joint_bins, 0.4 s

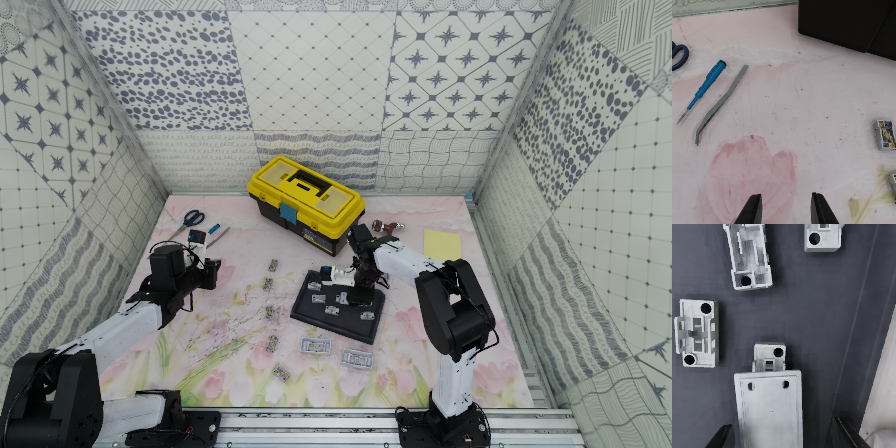R joints 25 109 73 -46 -12 -57, 324 -112 41, 3 26 -97, 99 -13 0, 54. L joints -1 73 34 4 6 6, 373 278 125, 80 -14 -59, -17 -99 0, 28. Camera -109 -63 886, 63 0 -77, 0 -100 0

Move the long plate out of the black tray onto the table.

128 129 125 132 128 128 157 128 128 128 128 128 128 84
